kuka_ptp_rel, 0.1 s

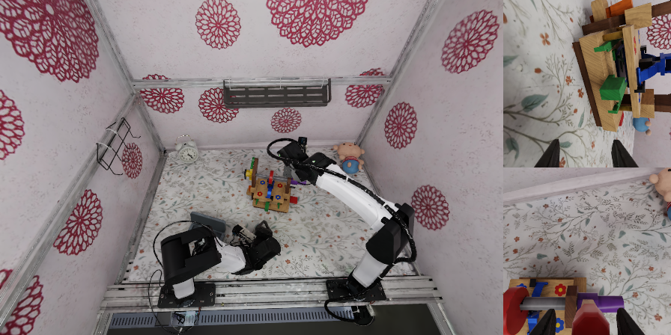R joints 37 99 97 -58 32 42, 386 -121 260, 68 -17 -71, -24 -97 0, 45. L joints -71 101 32 27 -49 -109, 235 18 60, 88 -22 -43, 34 -36 87, 41. Camera -133 65 891, 64 -1 -77, -3 -100 -1

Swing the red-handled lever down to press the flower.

R: PTP_REL {A1 0.05, A2 0.01, A3 0.02, A4 -0.05, A5 0.02, A6 0.05}
R: GRIP(44.3)
